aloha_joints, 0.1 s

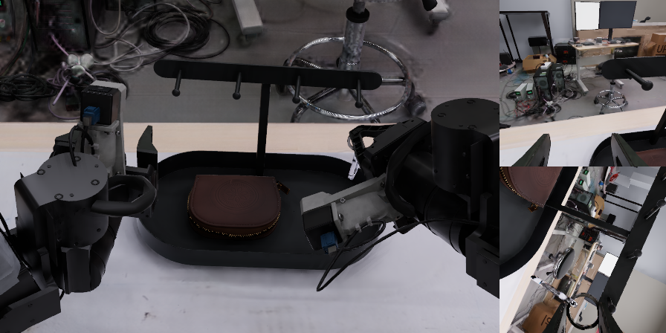R joints 35 60 22 17 8 -106, 294 -133 161, 83 42 -36, 16 44 88, 30. L joints -51 95 17 73 -47 -2, 309 123 142, 100 -7 -7, -8 -100 -3, 56. Camera -250 -15 699, 68 0 -73, 5 -100 4
[-0.887, 1.656, 0.288, 1.271, -0.813, -0.043, 0.60, 0.602, 1.055, 0.378, 0.303, 0.134, -1.847, 0.32]

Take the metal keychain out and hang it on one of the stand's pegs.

[-0.866, 1.610, 0.272, 1.269, -0.781, -0.043, 0.60, 0.611, 1.055, 0.420, 0.305, 0.129, -1.859, 0.27]
